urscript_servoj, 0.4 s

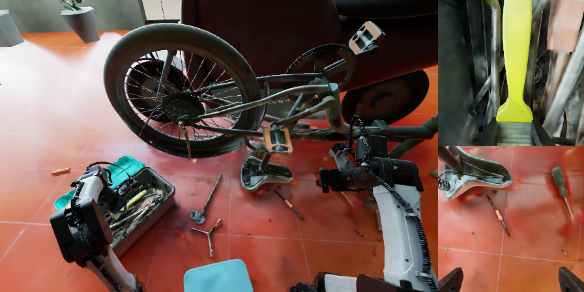R joints -12 77 98 -84 -6 -12, 277 -355 317, 47 0 -88, 2 -100 1, 94. L joints 26 111 84 -60 5 66, 340 462 76, 9 -6 -99, -64 -77 -1, 31. Camera -79 33 887, 69 -1 -72, -4 -100 -2
servoj([-0.2166, 1.3440, 1.7183, -1.4581, -0.0998, -0.2112]) # right
rq_move(0) # right
servoj([0.4594, 1.9335, 1.4635, -1.0447, 0.0884, 1.1537]) # left
rq_move(170) # left

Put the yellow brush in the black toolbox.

servoj([0.4610, 1.9715, 1.4599, -1.0108, 0.1288, 1.1612]) # left
rq_move(127) # left
